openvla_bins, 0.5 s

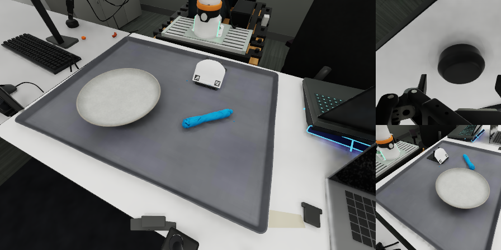R -688 -636 876, -44 65 62, 41 76 -51, 88. Camera 416, 2 -56 -83

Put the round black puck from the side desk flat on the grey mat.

119 146 141 129 135 131 255
